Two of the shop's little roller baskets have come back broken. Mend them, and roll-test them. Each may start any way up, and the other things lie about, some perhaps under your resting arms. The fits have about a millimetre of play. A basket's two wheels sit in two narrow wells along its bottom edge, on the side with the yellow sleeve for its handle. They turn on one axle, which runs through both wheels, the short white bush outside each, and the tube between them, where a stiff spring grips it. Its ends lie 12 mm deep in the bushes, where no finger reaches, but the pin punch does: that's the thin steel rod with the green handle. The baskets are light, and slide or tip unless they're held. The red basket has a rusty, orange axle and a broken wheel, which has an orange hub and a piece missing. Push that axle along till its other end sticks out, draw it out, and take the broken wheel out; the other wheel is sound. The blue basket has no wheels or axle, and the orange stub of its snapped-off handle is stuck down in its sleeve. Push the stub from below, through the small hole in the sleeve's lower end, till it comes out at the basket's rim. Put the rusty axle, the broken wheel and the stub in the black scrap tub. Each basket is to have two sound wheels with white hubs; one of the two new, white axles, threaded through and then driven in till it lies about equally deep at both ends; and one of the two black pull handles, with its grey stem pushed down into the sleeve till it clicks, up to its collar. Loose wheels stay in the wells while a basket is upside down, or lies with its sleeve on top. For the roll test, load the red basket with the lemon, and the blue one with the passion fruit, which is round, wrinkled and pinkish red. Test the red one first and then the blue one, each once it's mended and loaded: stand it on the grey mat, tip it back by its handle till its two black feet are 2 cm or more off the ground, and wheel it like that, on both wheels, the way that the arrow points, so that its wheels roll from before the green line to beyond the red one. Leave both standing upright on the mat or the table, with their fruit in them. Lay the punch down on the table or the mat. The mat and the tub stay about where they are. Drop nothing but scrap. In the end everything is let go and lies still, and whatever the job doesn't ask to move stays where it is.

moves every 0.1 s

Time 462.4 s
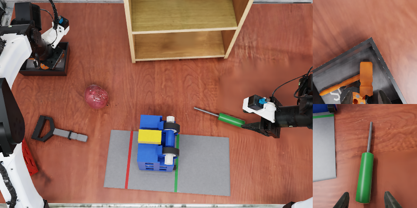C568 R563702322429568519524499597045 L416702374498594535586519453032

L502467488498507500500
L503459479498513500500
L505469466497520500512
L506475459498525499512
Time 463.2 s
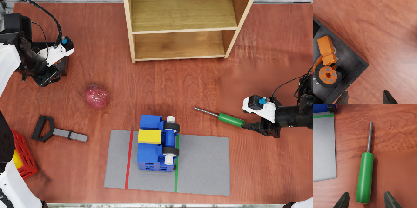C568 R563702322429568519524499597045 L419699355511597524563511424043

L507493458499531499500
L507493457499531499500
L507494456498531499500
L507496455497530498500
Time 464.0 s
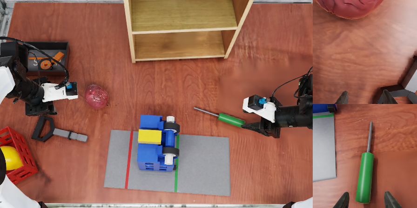C568 R563702322429568519524499597045 L423703331521598506513504401043

L507495464497523497500
L506495468497519497500
L505495471497517497500
L505495469497516497500
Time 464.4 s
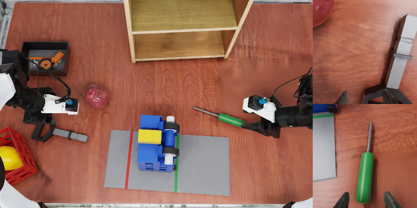C568 R563702322429568519524499597045 L424704323522598501495502400043

L505494471497514497500
L504493476497511497500
L503493478497509497500
L503494479496508497500
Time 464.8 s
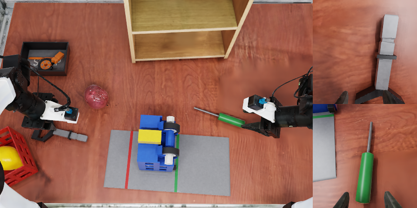C568 R563702322429568519524499597045 L425705320523597498484501401043

L503494477496507498500
L503494478496507498500
L503494477496507498500
L502493481496506498500
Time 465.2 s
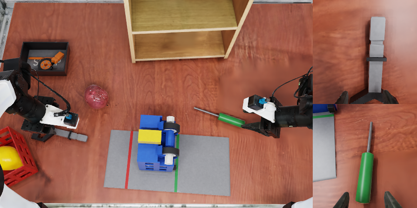C568 R563702322429568519524499597045 L425705317523597496479501402043

L502493483496504498500
L501492485497503498500
L501493486497502498500
L501493486497501498500
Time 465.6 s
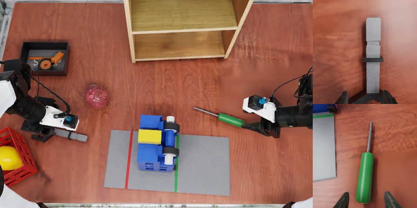C568 R563702322429568519524499597045 L425705316523597495477501403043

L501493486496501498500
L502493488497501499500
L502495491497501499500
L502498494
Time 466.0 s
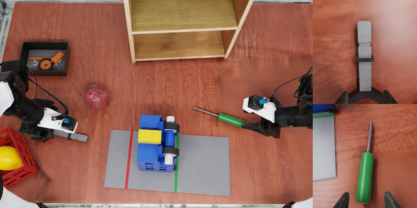C568 R563702322429568519524499597045 L425703314524597493476499403043

L502500497
hold
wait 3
L502504501
L502508501
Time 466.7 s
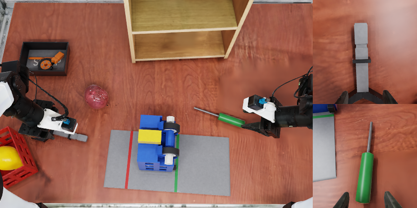C568 R563702322429568519524499597045 L426703313524597491476498403043

L503512501
L503514502
L504515504501499500500
L504517504
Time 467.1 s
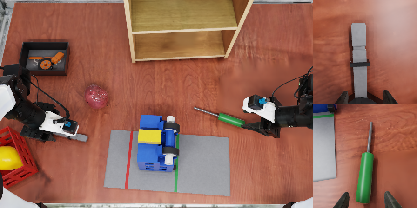C568 R563702322429568519524499597045 L426706312524597492475498403043

L504514504
L504514504
L504513504
L504513503
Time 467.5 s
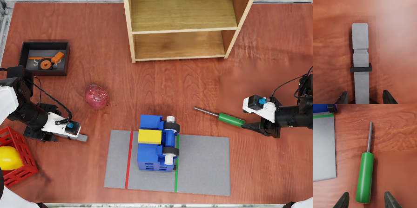C568 R563702322429568519524499597045 L427709312524597493476499403043

L504514502
L505514503499498499500
L505514503
L504511503
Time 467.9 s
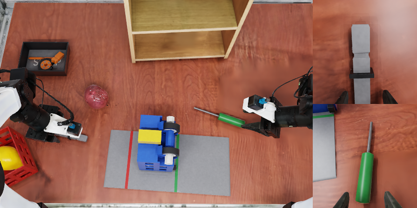C568 R563702322429568519524499597045 L427711312524597492476498403043

L503508502
L502506502
L502506501
L502506501
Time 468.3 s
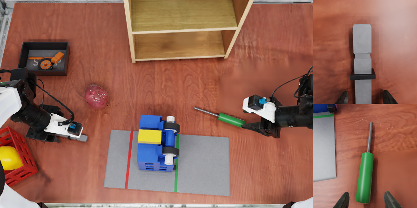C568 R563702322429568519524499597045 L427711313525597493476499403043

L502506501
L502505501
L502504501
L502503501
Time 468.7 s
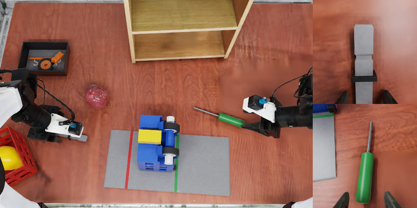C568 R563702322429568519524499597045 L428712313525597492478498403043

L501503501
L501503501
L501503501
L501503501
L501503501
L501503501
L501503501
L501503501
L501503501500501500460
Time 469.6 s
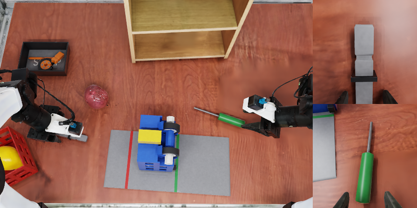C568 R563702322429568519524499597045 L428712313525597493478499403032

L501503501500501500460
L500503498499501501480
L500502498499500501484
L500502498499500501484
L500502498499500501484
L501490499
L501478499
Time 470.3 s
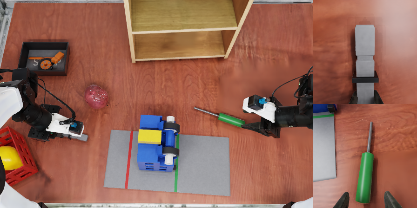C568 R563702322429568519524499597045 L428712313525596493478498403017

L513460505499498501490
L523444513501496502490
L534435520503493503490
L539435519502490503490
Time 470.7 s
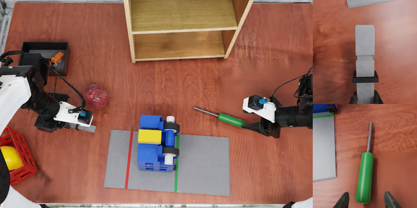C568 R563702322429568519524499597045 L438700319524597493477498403017

L537446515500488503490
L533457512499487503490
L530465511499486503490
L517477507499489503490
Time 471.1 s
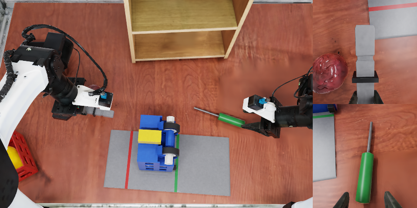C568 R563702322429568519524499597045 L451688323523597495485499401017

L517481511500489503490
L520482514500489503490
L529478521502489503490
L521481517503492502490
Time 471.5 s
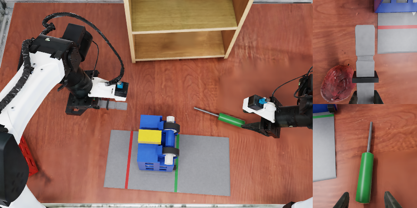C568 R563702322429568519524499597045 L460685327523597494492496400017

L520484516503491502490
L522486517503489502490
L530486523504489502490
L537489525505489501490
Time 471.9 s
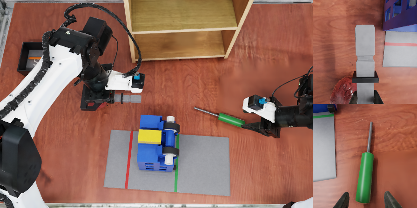C568 R563702322429568519524499597045 L470684331522597495499495400017

L536493526504488501490
L534495527504487501490
L533499528505488501490
L533501527505488500490
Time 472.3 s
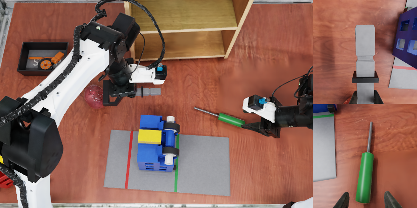C568 R563702322429568519524499597045 L483688336521598495507493400017

L533502528506488499490
L533505530507488498490
L532507530507489498490
L532509530507490498490
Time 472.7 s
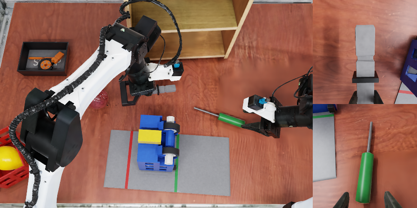C568 R563702322429568519524499597045 L494695341522598496515492402017

L532511531508490497490
L530514530508491497490
L527513529508491497490
L520504527508493497490
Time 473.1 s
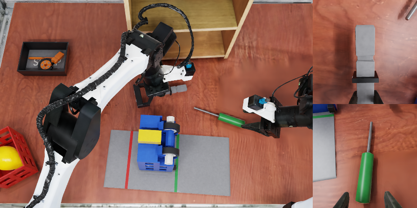C568 R563702322429568519524499597045 L503705344522597496522491403017

L516501525509494497490
L513499524509495497490
L513499523509495497490
L512500522509496498490
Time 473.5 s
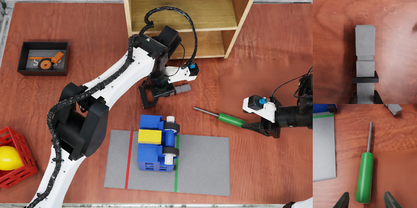C568 R563702322429568519524499597045 L506710346523597498526491404018

L510497520508497498490
L507493520509498498490
L505494519508498498490
L503497517508498498490
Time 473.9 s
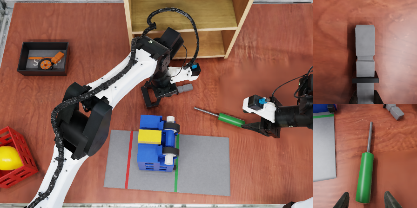C568 R563702322429568519524499597045 L508712348524597499527493404017

L502500516507498499490
L501503514506499499490
L500504513506499500490
L500504512506499500490
L500503512506499500490
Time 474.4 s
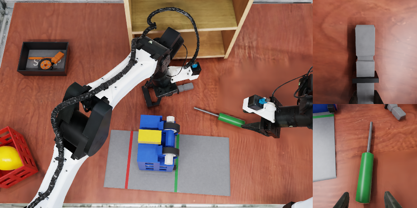C568 R563702322429568519524499597045 L509712348525597500527493404017

L500503512506499500490
L500503512506499500490
L500503512506499500490
L500503512506499500490
L500503512505499500490
L500503512505499500490
L500503513505499500490
L500503512505499500490
L500503513505499500490
L500503512505499500490
L500503512505499500490
L499503512505499500490
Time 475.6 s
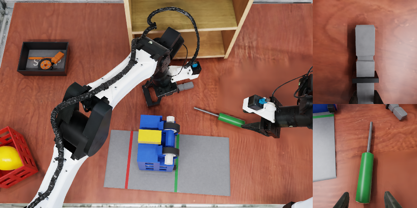C568 R563702322429568519524499597045 L509712349525597503528496404017

L499503509504500500490
L498503506
L498503503
L498503501
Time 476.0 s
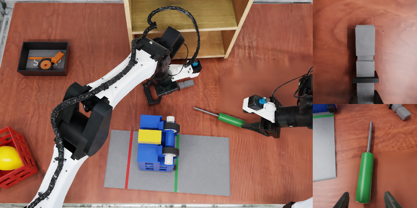C568 R563702322429568519524499597045 L509712351525597505528498404018

L499503500
L499503500
L499503499
L499503499
L499503499
L499503499
L499503498
L498503498
L498503498
L500502499
L501501500499500500490
L501501500499500500527
L501501500499500500527
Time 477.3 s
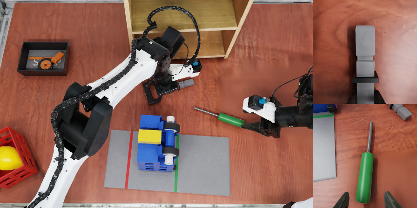C568 R563702322429568519524499597045 L510712352526596507528499404032

L500501500499500500522
L498502498
L498502498
L499502497
R494489498500499500500 L499502497
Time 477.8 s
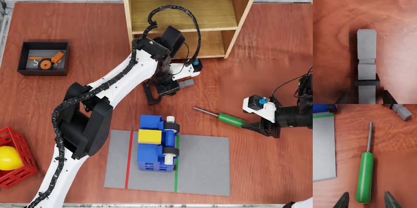C568 R563702322429568519524499597045 L510712352526596507528499404043

R487479496 L498502497
R480468493500498500500 L497502497
R474458493501497499500 L498502497
R473456492501497499500 L498502497
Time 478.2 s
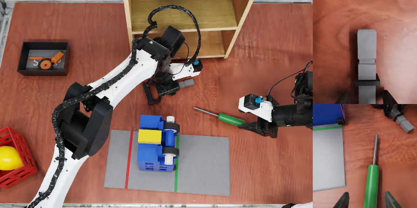C568 R557694320428567517521499598045 L510712352526596507528499404043

R467453490500497499500 L495490496
R461451487500497498500 L491478495
R455450485500496498506 L504464493500500496500
R453450484500497498506 L516450492502500490500
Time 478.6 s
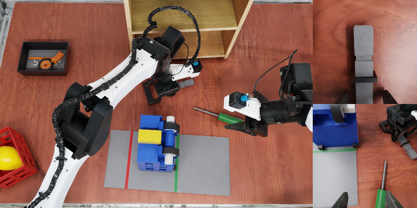C568 R543681315427568511514498599049 L509712351525597505528498404043

R457459487500499498500 L517447493505500485500
R461467488499500498500 L514446495507499480500
R465472491500501498500 L513444496509500477500
R464475492501500498500 L504447503512500474540
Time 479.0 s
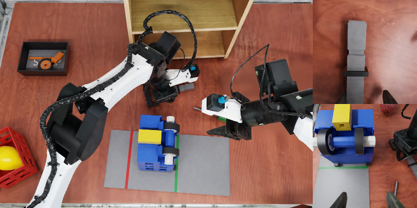C568 R530673309428570505508501600051 L509711345532595502528493404053

R461476492503500498500 L496450508515500473540
R460476493504499499500 L486454512516499473531
R460480496506500500500 L481460517516500475511
R463483500507500501500 L484464517516502478506
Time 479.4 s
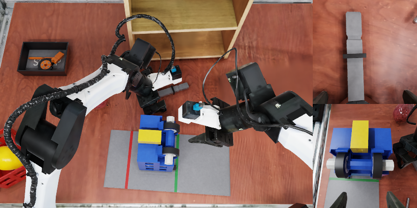C568 R518670302431572500503504600051 L500711343548588507530492405094

R466487502507501502500 L486467514515503481500
R470488505506501502500 L489469511513503485500
R475489508506502502500 L491471509511502488500
R478491509506501503500 L492472508510501491500
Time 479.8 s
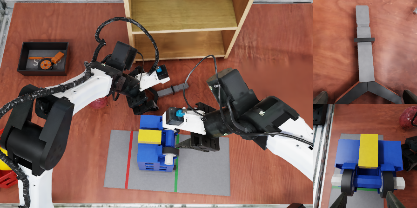C568 R511671300432573498502504600051 L495711345557581511528494404094

R481491509507501503500 L492474507509501492500
R482491508507501503500 L491475506508500493500
R483492507507500503500 L491475506507500494500
R483492507506500503500 L490476505506500495500
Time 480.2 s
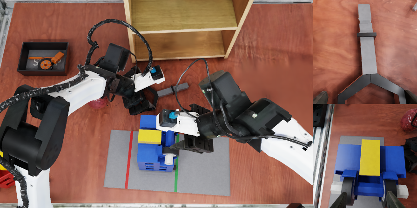C568 R507672299432573499501503600051 L493711345561578513527495404094

R484493507506500503500 L490477504506499496500
R483493507506500503500 L489479503505499496500
R485491508506500504500 L491479503505499497500
R488490508506501504500 L493478503504499497500
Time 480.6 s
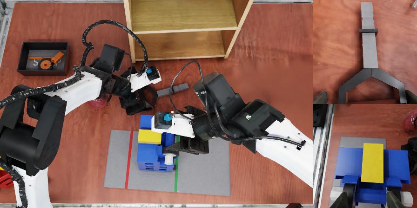C568 R505673299432574498501503600051 L491711345563577514526496404094

R490490509506501504500 L495478503504499498500
R491489508506501504500 L496478503504498498500
R491490507506500503500 L496478503504498498500
R492490507506500503500 L496478503504498498500
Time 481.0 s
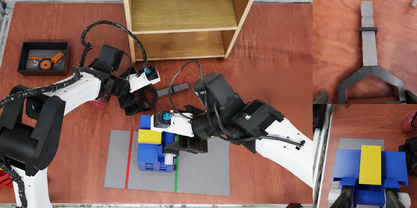C568 R504672299432573499501502600051 L490711345563577514526496404094

R493491506505500503500 L498479504504499498500
R494491506504500503500 L501479505505500498500
R496493504503500502500 L504481506505500498500
R497494502 L504487505504500498500
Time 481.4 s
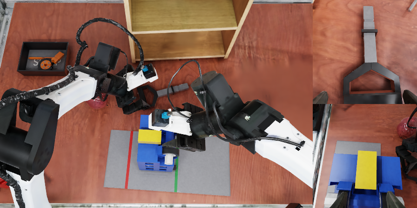C568 R503671301430572502501498600051 L489707345563576516528497404094

R499497501 L504493504
L503498503
L503499503
L502499503
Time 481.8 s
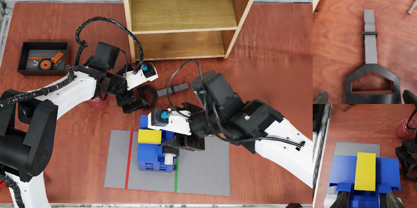C568 R503670301430572502501498600051 L489706345563576517528498404094

L502499503
L501499502
L501499502
hold
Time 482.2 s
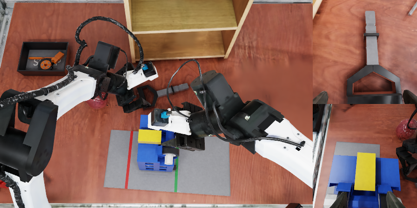C568 R503670301430572502501498600051 L489706346563575517528499404094

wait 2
R496503499499501500500
R492507499
R488510500499502501500 L496502492
R486514500498503501500 L492504485500499500500
R489515501498503500500 L492504483
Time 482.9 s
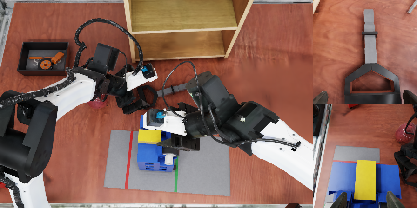C568 R500670301429570503502497600051 L489706345564575518528499404094

R491518500497503499500 L499505488
R492520499497503499500 L505505498
R492521498497503499500 L507508500
R494521497497503499500 L506512499
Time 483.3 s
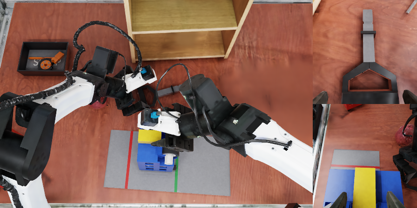C568 R496672301428569504504498600051 L489706344564574520529500404094

R495519498497502499500 L506516497
R495518499497502499500 L506519496498500502500
R495518498497502498500 L506521496497500502500
R495519497497502498500 L506522496497499502500
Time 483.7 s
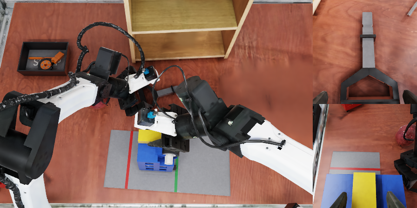C568 R494673301428569505505499600051 L491708345565574520529501404094

R497517497498502498500 L504519497497499502500
R499516498498501498500 L502515497498500502500
R501515497498501498500 L500513497498500502500
R501515497498501498500 L500512497
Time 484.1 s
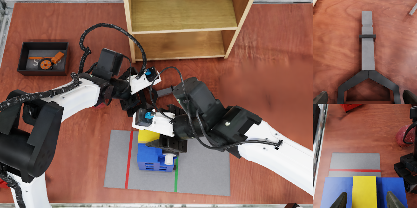C568 R493674301427569505506499600051 L492709345565574520529500404094

R502515497498501498500 L500513497498500502500
R502515496498501498500 L500513497498500502500
R502512497 L500511496
R500507499 L500507497
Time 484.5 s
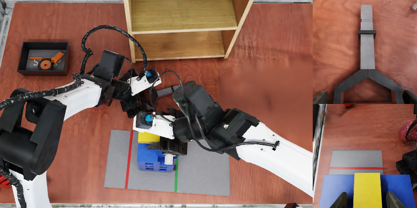C568 R494677301429570505507501600051 L492711344564575519529499404094

R500502500 L500503498
L499502498
L499502498
L499502498
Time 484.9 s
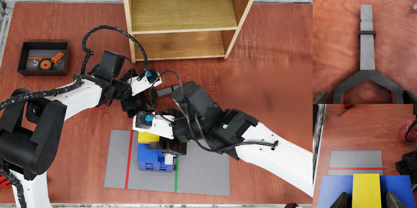C568 R494677301428570505507500600051 L492711344564575519529500404094

L499502498
L499502498
L499502498
L499502498
L499502498
L499502498
L499502498
L499502498499500501460
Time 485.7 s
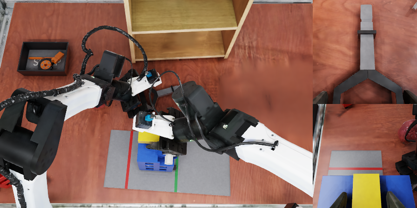C568 R494677301428570505507500600051 L492711344564575520529500404084

L499501498499500501460
L499501498499500501460
L499501498499500501460
L499501498499500501460
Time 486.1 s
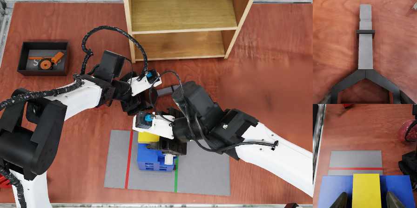C568 R494677301428570505507500600051 L492712344564575520529500404076

L499501498
L499501498
L499501498
L499501498
L499488499
L498475499
L491463501499501500490
L485451506501503500490
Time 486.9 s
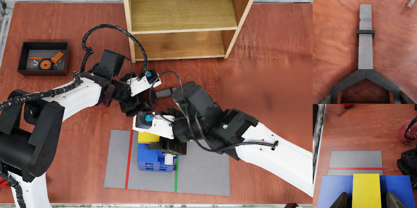C568 R494677301428570505507500600051 L490710341561578514529495404076

L482441513504505498490
L486443518507504496490
L484442513508506494490
L483444505507508494490
